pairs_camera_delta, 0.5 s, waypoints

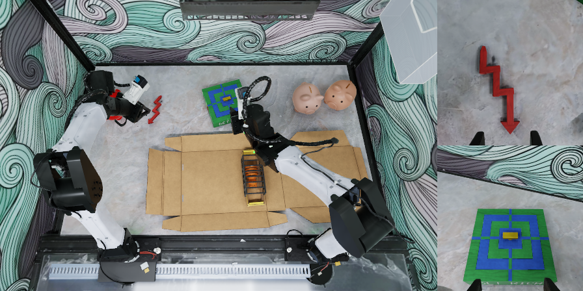R 67 -125 816, -27 -62 74, 95 -29 11, 47. L -275 -134 898, 33 -11 94, 82 52 -23, 33. Camera 893, 0 -35 -94

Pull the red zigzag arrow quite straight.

R: rotation rx=+0.1 ry=+0.0 rz=+0.0 grip=+1 | L: position x=+10 y=-1 z=+28 rotation rx=+4.8 ry=+1.7 rz=+0.2 grip=+1
